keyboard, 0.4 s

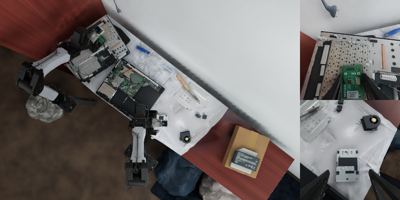R 47 1201 -85, 58 81 -3, -3 -1 -100, 94. L -295 1182 405, 46 76 46, 65 7 -75, 50. Camera 1265, 0 100 4, 100 0 0

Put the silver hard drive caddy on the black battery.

R> d5 f9 w1 L> x14
